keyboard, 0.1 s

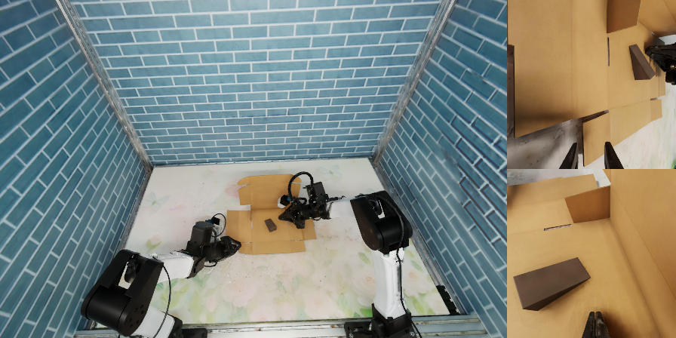R 89 841 527, -81 57 15, 18 0 98, 0. L -91 826 399, 62 64 45, 71 -71 3, 23. Camera 857, -2 72 69, 100 3 0

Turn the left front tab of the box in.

R> d1 L> f3 s2
